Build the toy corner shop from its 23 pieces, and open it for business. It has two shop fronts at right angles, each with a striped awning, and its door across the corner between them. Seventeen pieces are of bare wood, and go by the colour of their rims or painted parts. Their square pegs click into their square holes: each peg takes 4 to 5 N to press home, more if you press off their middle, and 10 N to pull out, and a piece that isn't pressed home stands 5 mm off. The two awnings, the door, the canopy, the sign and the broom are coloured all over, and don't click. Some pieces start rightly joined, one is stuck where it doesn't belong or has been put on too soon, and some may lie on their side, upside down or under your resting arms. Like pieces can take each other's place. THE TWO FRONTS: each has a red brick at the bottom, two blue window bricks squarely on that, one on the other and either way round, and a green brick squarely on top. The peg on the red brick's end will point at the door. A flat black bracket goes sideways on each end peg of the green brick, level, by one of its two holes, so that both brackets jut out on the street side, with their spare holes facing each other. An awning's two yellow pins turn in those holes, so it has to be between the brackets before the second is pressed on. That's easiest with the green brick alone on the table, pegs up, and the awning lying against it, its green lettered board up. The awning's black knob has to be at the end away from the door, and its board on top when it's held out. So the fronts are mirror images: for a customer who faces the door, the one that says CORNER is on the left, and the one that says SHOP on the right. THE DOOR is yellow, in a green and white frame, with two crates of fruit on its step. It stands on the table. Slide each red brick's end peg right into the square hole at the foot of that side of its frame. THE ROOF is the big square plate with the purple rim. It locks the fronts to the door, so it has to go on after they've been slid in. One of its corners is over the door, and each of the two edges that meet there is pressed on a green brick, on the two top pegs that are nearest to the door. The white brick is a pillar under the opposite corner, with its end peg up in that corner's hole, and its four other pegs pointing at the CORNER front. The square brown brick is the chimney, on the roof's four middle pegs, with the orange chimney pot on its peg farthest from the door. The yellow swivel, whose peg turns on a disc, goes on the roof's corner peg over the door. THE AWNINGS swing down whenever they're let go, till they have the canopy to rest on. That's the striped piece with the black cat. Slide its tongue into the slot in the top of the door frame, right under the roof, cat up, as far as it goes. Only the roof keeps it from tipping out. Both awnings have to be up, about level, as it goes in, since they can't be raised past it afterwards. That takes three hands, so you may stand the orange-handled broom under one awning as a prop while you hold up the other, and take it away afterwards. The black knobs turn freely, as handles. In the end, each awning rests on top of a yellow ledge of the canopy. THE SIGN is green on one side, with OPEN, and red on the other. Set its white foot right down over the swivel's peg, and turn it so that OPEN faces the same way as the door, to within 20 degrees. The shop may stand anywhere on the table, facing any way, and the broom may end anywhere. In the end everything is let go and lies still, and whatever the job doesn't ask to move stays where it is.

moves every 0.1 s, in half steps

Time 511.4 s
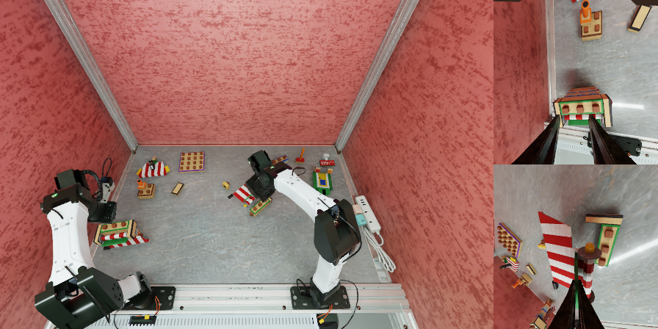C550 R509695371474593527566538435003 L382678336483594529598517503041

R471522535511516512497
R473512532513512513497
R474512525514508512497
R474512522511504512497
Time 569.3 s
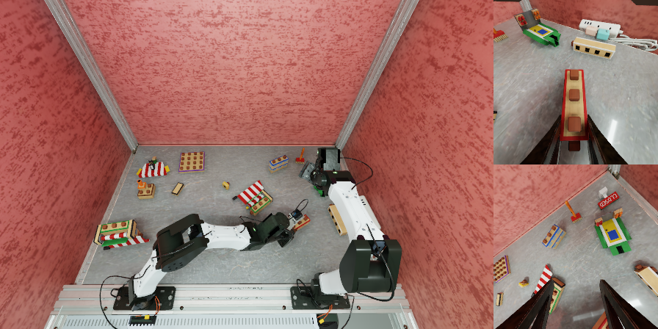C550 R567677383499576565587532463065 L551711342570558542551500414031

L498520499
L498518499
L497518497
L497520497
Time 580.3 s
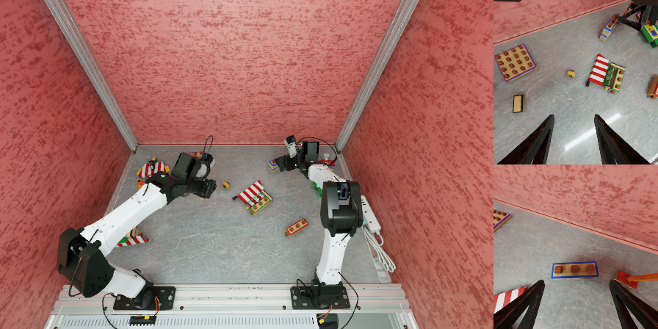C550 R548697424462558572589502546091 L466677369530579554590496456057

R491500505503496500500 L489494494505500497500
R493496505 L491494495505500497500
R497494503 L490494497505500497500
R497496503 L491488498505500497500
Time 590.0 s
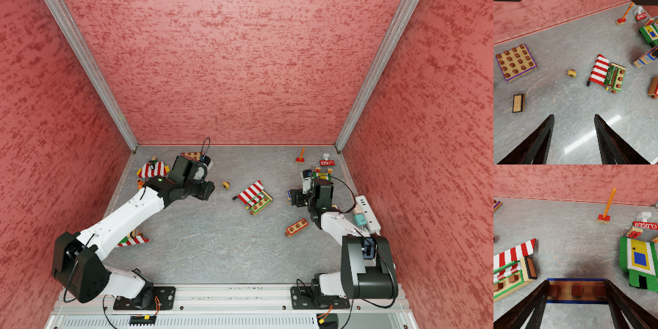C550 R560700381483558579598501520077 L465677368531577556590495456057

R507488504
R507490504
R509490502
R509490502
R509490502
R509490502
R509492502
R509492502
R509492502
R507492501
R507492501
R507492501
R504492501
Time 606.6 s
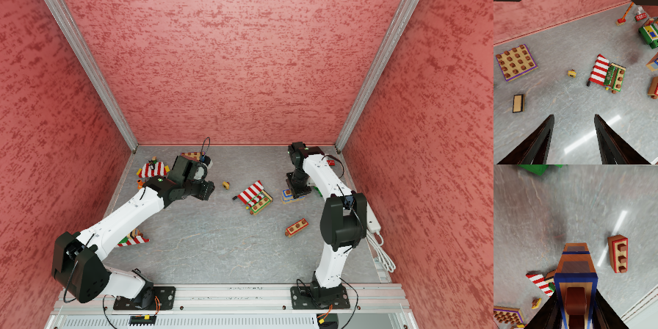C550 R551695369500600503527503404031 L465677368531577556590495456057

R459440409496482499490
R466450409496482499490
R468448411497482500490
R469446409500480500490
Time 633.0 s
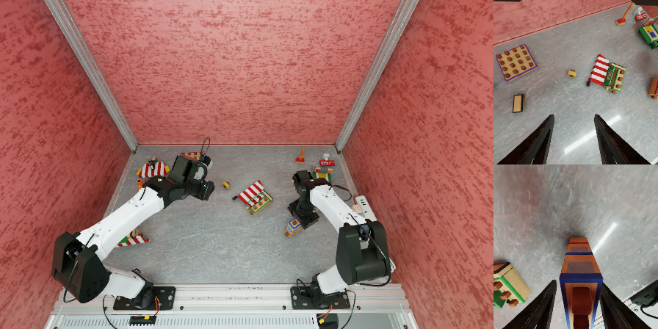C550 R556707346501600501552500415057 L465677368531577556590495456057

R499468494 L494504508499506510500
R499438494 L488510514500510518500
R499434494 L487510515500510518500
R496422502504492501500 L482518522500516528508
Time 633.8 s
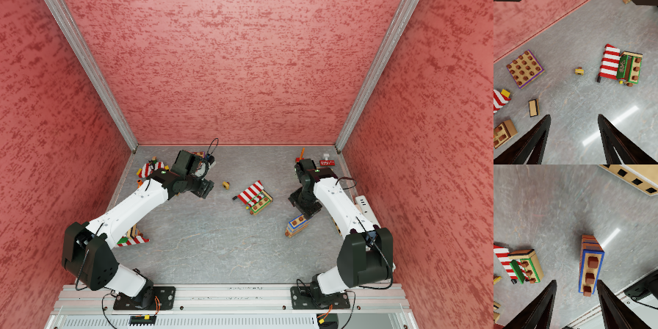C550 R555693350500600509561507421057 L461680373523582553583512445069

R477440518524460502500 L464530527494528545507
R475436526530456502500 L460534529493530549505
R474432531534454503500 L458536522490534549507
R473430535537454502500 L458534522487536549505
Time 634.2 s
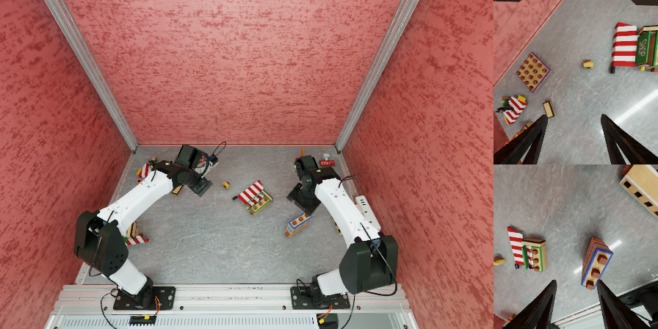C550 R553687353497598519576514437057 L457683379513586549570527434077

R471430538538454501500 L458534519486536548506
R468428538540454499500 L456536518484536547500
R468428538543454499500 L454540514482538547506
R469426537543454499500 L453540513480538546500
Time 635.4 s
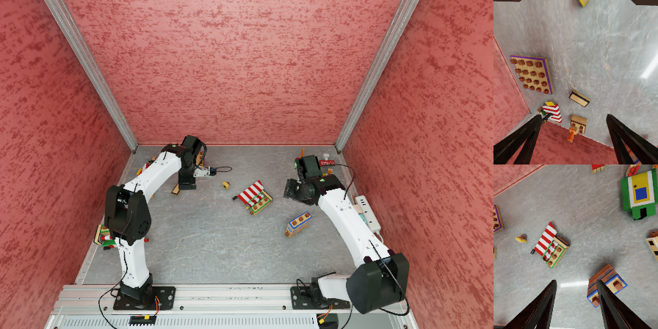C550 R547679362489588546595522480057 L439695390484594530506531405092

R489480504508498506500 L450544497465542536500
R490482502508498506500 L450546495463542535500
R490482502508500506500 L448548491460542532500
R490482502508500506500 L448548491459542531500
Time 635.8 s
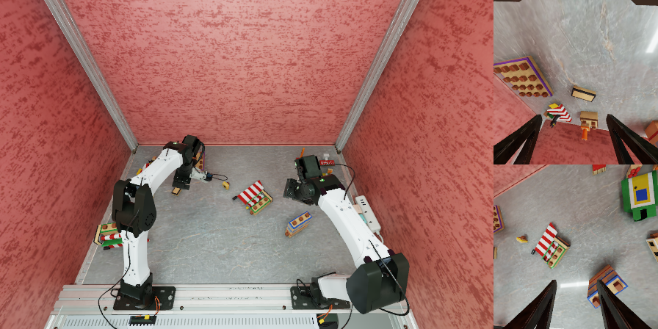C550 R547679362489588546595522480057 L433700392476594522484519403092

R489482501508500506500 L461538488468532523500
R489482501506500505500 L464538483471526520500
R490482499506500505500 L470538480474522515500
R492482501506500505500 L473542483474518515500
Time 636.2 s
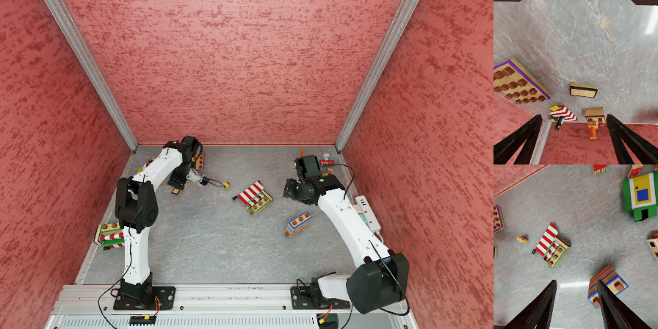C550 R546679362489588546596522481057 L429703393472594519471510405092

R493482502506500505500 L473542483476514514500
R493482502506500505500 L477542484478510511500
R493482502506500505500 L482538485484506507500
R492482501506500505500 L484536484485504506500
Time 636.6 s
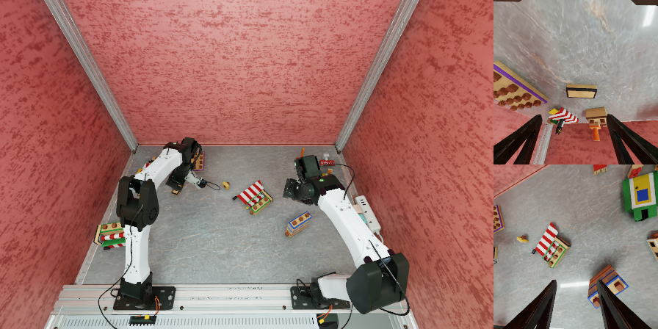C550 R546679362489588546596522481057 L426706393470594516467506406092

R493482502506500505500 L484540484486502504500
R493482502506500505500 L484544482485502506500
R493482502506500505500 L487542481485502506500
R493482502506500505500 L490538481485502506500
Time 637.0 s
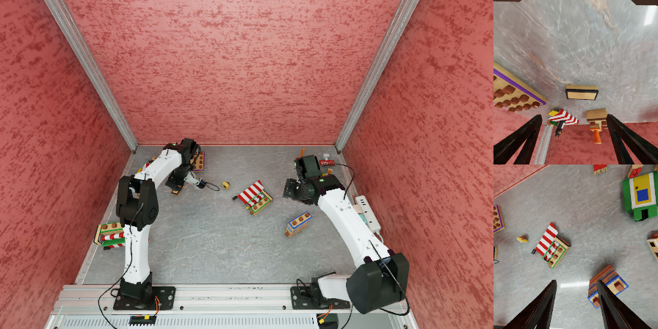C550 R546679362489588546596522481057 L426708394470594516467505406092

R493482502506500505500 L490532481486502504500
R493484502506500505500 L491530480486502504500
R494486501505500504500 L491530480485500506500
R496492502 L491528480486500504500
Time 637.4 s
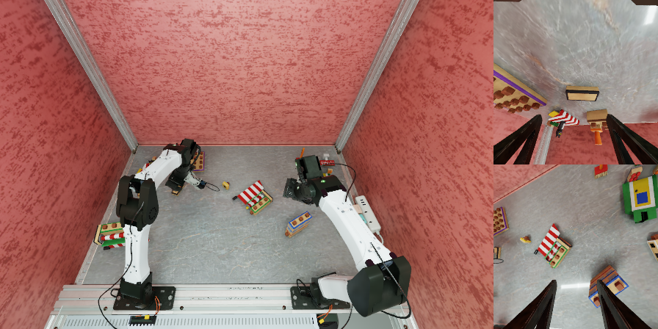C550 R546677362488587548595524482057 L426708394470594516466505406092

R497496503 L491526480486500504500
R497496503 L491526480486500504500
R497496503 L491528480486500504500
R497496503 L491526480486500504500
R497496503 L491526480486500504500
R497496503 L491528480486500504500
R497496503 L491526480486500504500
R497496503 L491528480486500504500
R499496502 L489528478485500506500
R499496502 L489528478485500506500
L489526478485500506500
L491526480486500504500
L488536480486500504500
L485544480485498506500
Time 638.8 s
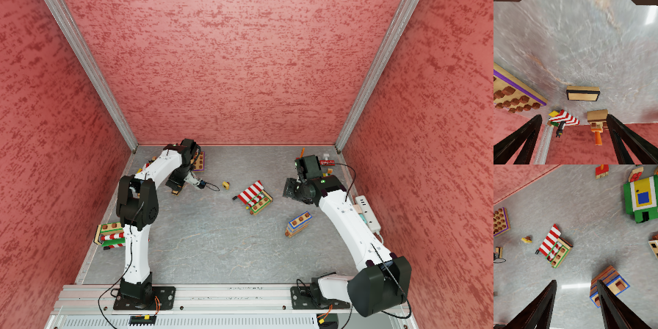C550 R546677362487587548595524482057 L425709394470594517466506406092

L484548479485498506500
L485546480485498506500
L485546480486498504500
L485546480486498504500
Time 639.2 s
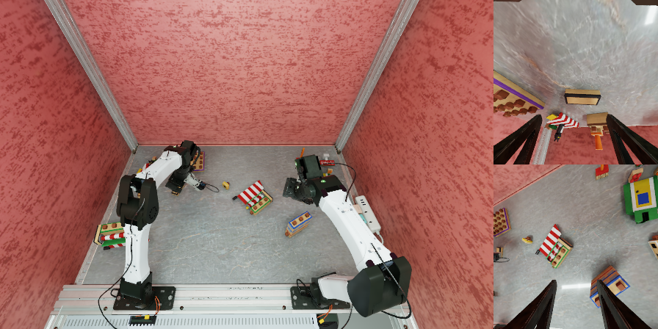C550 R546677362487586548595525482057 L425711394469594516467505406092

L485546480486498504500
L485546480486498504500
L488540480486500504500
L488536480486500504500
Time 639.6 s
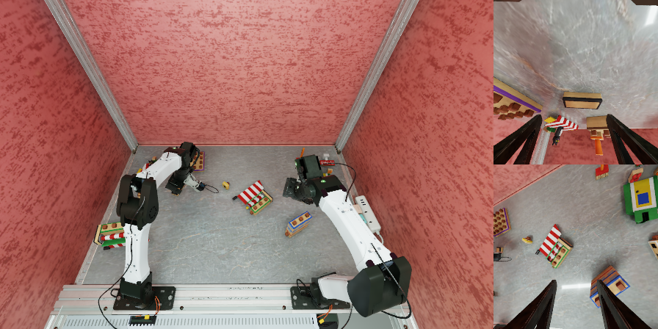C550 R546677362487586548595525482057 L424714394469594516468505406092

L491532480486500504500
L489532478486500504500
L491532477485500506500
L491532477485500506500
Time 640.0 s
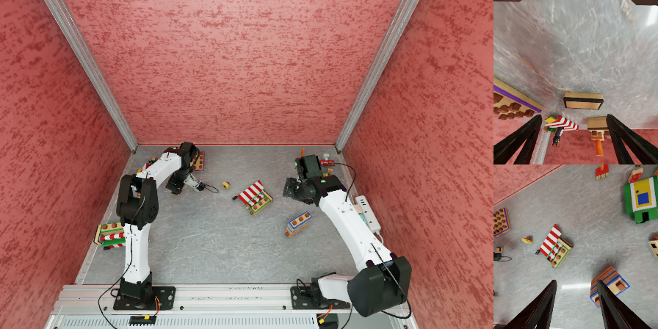C550 R546677362487586548595525482057 L424714395469594516468506406092

L491530477485500506500
L491530477483500504500
L491530477483500504500
L491530477485500503500
L491526477486500504500
L491526477486500504500
L492526478486500504500
L492526478486500504500
L491526477486500504500
L491526477486500504500
L492526478486500504500
L492526475486500504500
L491526477486500504500
L492526475486500504500
L492524478486500504500
L492524478486500504500
L492524478486500504500
L492524478486500504500
L492524478486500504500
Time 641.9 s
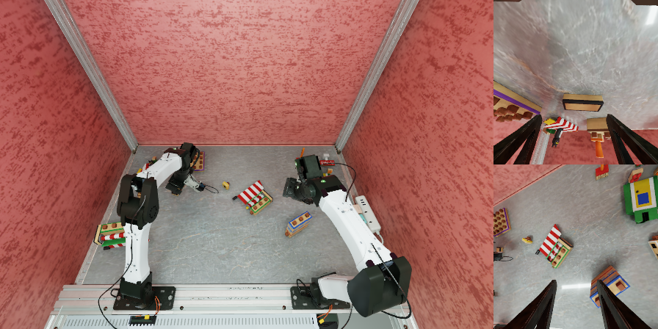C550 R546677362487586548595525482057 L423715394469594515468505405092

L492522478486500504500
L493518481487500503500
L494510485493500502500
L496504489
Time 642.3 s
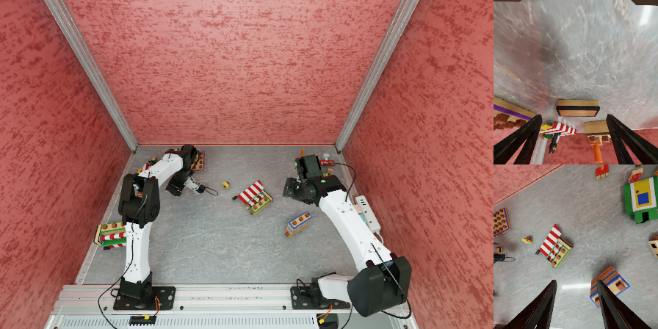C550 R546677362487586548595525482057 L423717393468594512468501405092

L496502489
L498500493
L498498496
L497496497
L497496497
L498496496
L498496496
L497496497
L497496497
L498496496
L498496496
L496502499
L494508498
L494510498
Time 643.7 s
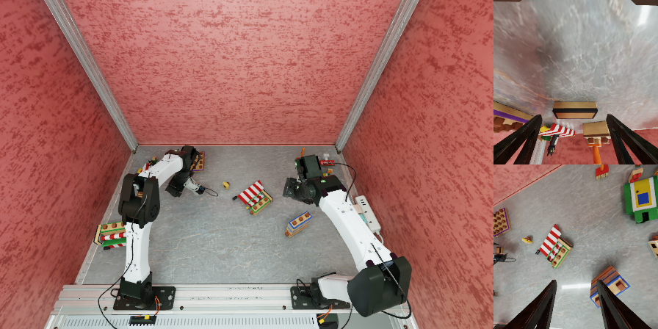C550 R546677362487586548595525482057 L423718392468594510468500405092

L493514499
L493514502
L495514503
L495516503
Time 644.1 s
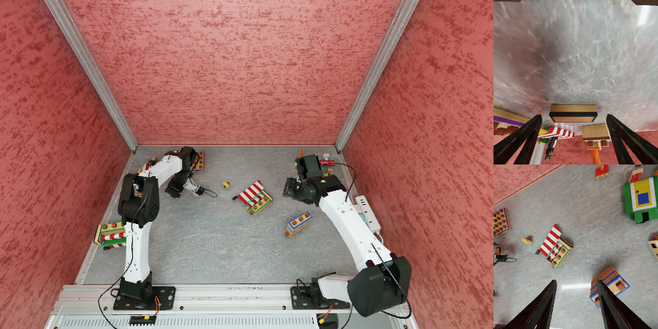C550 R546677362487586548595525482057 L422720392468594511468500405092

L493518505
L493516502
L494512501
L497508500
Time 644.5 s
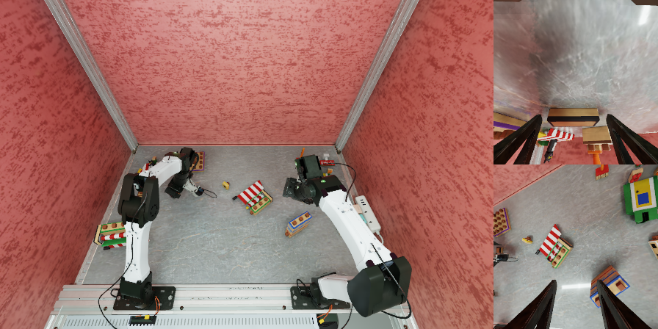C550 R546677362487586548595525482057 L421721392468594511468500405092

L499506502
L500506500
L500506500
L500506500
L500506500
L500506500
L500506500
L498506499
L498504499
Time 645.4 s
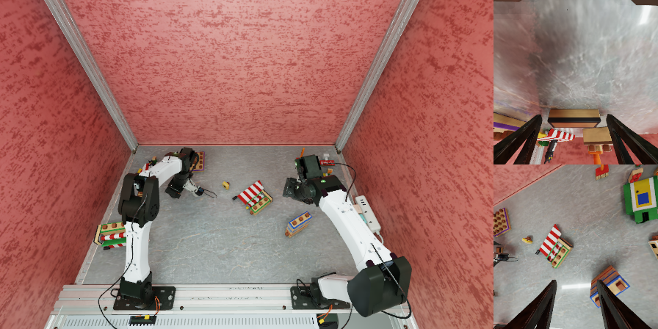C550 R546677362487586548595525482057 L421722392468594511468500405092

hold
hold
hold
L500502500499500502460
L500502500499500502460
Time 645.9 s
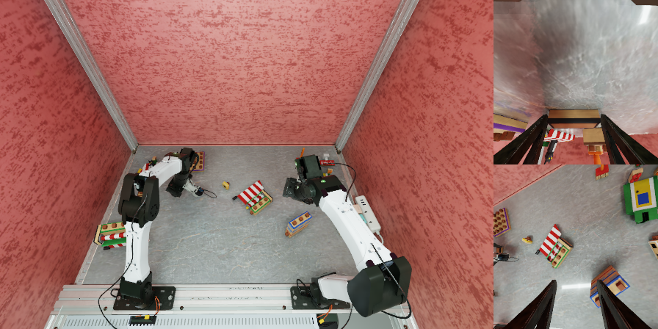C550 R546677362487586548595525482057 L421722392467594511468500405069

L500502500499500502476
L500500500498500499488
L500500500498500499488
L500500500500500500488
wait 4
R488506508491506505500
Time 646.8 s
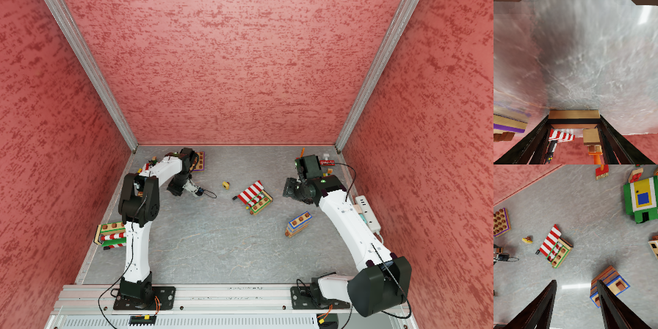C550 R546677362487587548595525481057 L421722392467594511468499405063

R479510516481512510500
R464520525469520513493
R455530523459526515493
R453540516454530514493
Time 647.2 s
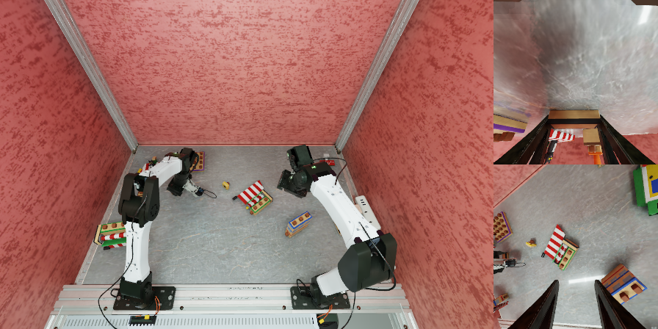C550 R539678368485591539592528470050 L421722392467594511468499405063

R454544508453532513500
R456550503450534510495
R457552501450536507500
R457558498449538505500
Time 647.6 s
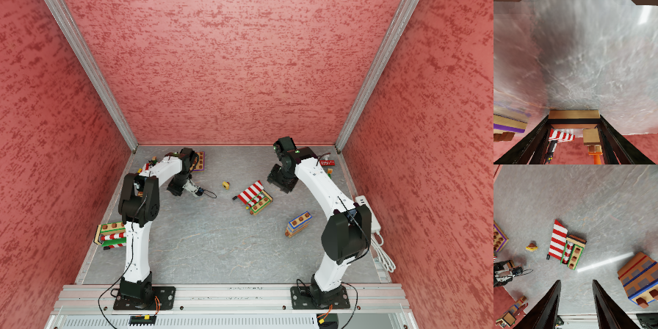C550 R531684373484596521584525452044 L421722392467594511468499405063

R458564491446538502500
R460570485446538499500
R463570482449538496500
R478554476460530495500
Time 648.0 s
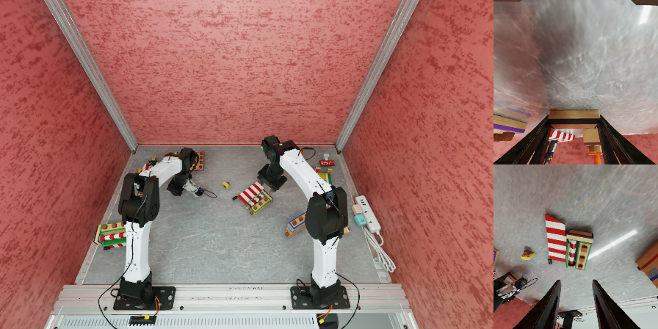C550 R523693376484599504574515434044 L421722392467594511468499405063

R486550473467524493500
R492544472473518495500
R492546478477516494500
R494546479477514494500
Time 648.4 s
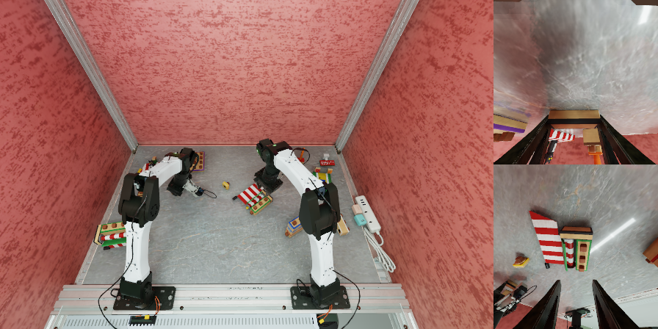C550 R520698374485599496568508427044 L421722392467594511468499405063

R495540481480510493500
R500534482484506494500
R503530481488504495500
R504532480488502495500
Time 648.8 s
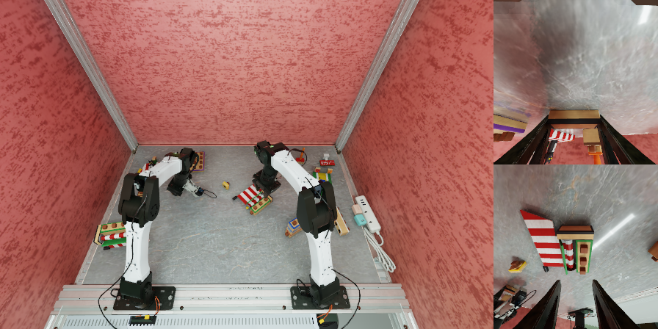C550 R519701374485599494566505425044 L421722392467594511468499405063

R504538480488502495500
R505540478488502495500
R505538481488500495500
R505532481489500494500
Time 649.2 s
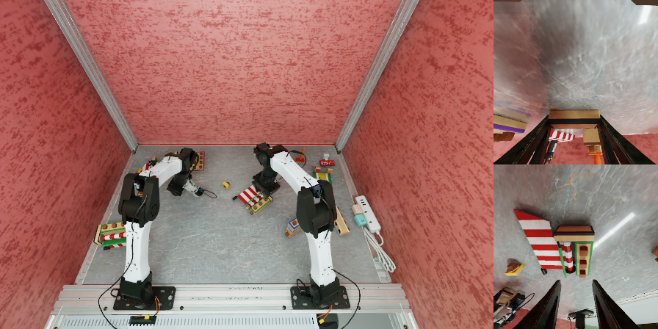C550 R519703374485599493565505424044 L421722392467594511468499405063

R505526481491500495500
R507526480489500494500
R508524481488500495500
R508522481488500495500
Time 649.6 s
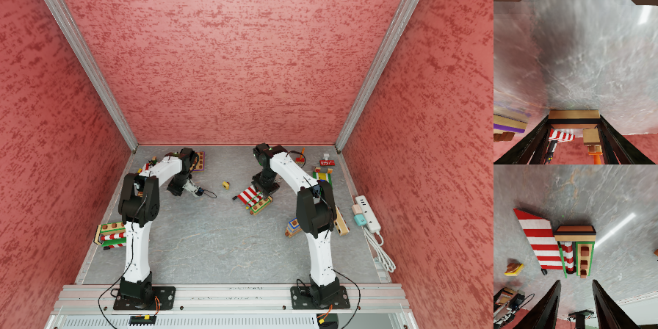C550 R519704374485599494565505425044 L421722392467594511468499405063

R508522481488500495500
R510522482489500494500
R510522482489500494500
R510522482489500494500
R510522482489500494500
R508522481489500494500
R508520481488500495500
R508520481488500495500
R508520481488500495500
R508532481491500495500
R507540480491500495500
R505542481491500495500
R502530491
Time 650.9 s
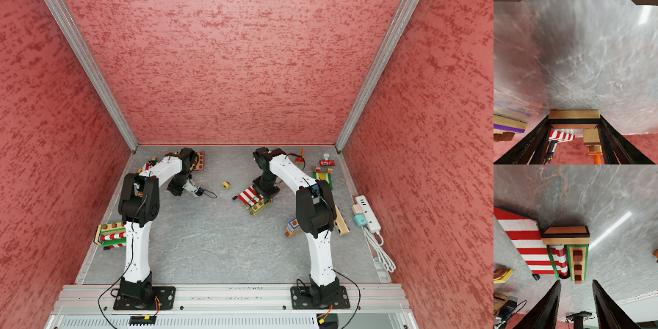C550 R519708371486599490566501425044 L421722392467594511468499405063

R500526497
R499528494
R501530493
R501532490
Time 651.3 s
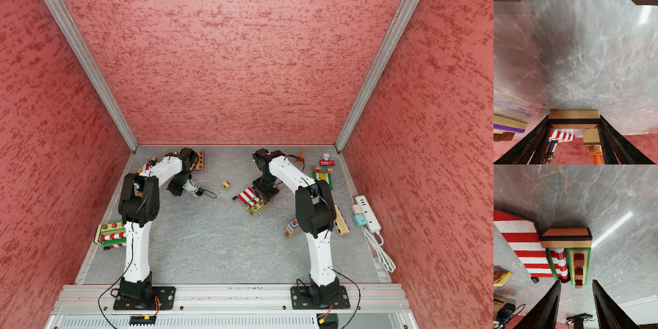C550 R519710371486599490566502425044 L421722392467594511468499405063

R501528493
R501522493
R501516496
R502512494
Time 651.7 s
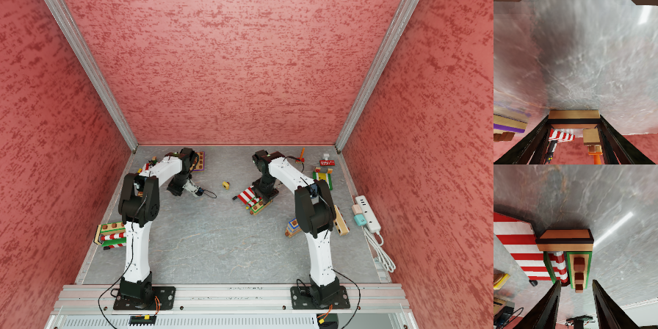C550 R519712371486599491566502425044 L421722392467594511468499405063

R502512491
R502512491
R502512491
R502512491
R504512493
R504512493
R504512493
R504510493
R504510493
R502510494
R502508494
R502508494
R502508494
R502508494
R502508494
R502508494
R502508494
R501506496
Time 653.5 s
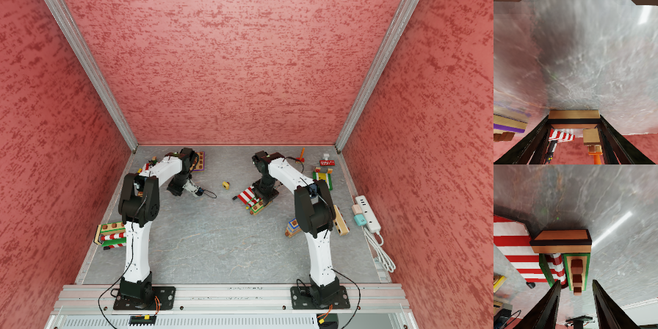C550 R519713371487599489565501424044 L421722392467594511468499405063

R500504497
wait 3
R501504498
R501510498
R498512499
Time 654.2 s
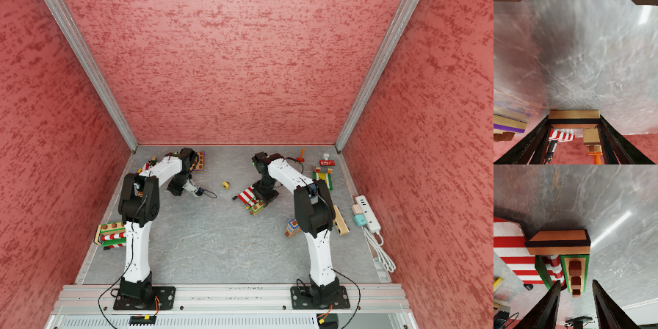C550 R519714370487599489565500424044 L421722392467594511468499405063

R497514500
R496514502
R497514500
R499514502
